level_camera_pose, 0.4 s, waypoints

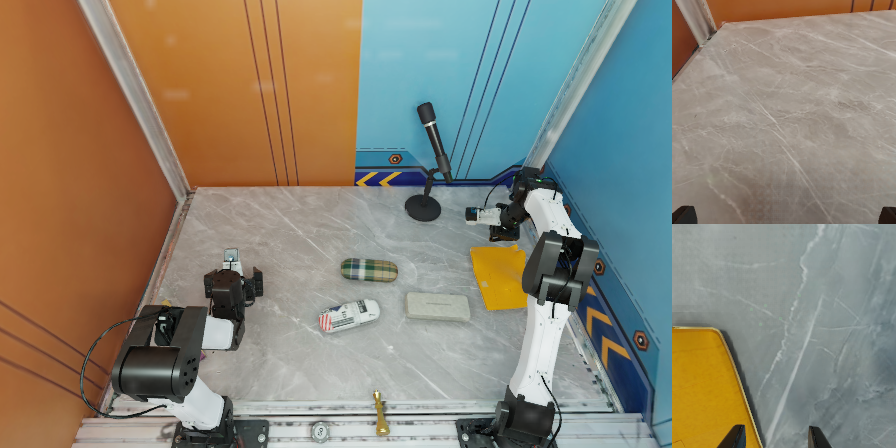R 464 816 660, -6 96 26, 23 -24 94, 34. L -274 807 521, -20 39 90, 98 14 16, 93. Camera 873, 0 76 65, 100 0 0
R616704415494596526523476594034 L431702380480539590598514516093

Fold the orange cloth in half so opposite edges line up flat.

R616709411500600507505493600034
